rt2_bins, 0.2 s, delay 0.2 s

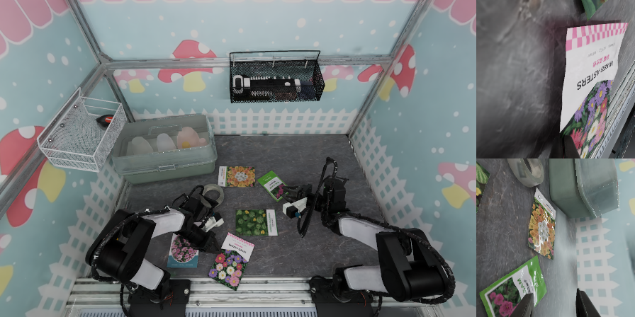R 314 -144 130, 53 78 -33, 47 4 88, 33. L 129 117 20, -28 -67 -69, -29 -63 73, 2. Camera -119 43 881, 63 0 -78, 0 -100 0

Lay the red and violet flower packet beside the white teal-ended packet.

0 128 128 128 128 128 128 167 127 127 139 128 128 129 255
